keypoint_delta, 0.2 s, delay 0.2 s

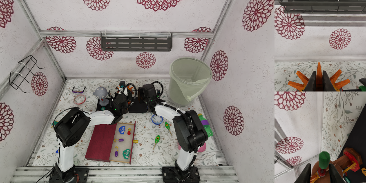R 19 716 603, -37 45 82, 2 88 -47, 32. L -78 672 601, 0 1 100, 100 1 0, 10. Camera 887, 1 77 64, 100 -1 0

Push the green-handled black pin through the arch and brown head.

R524508507463495482463494480 L499499498490498500510498499
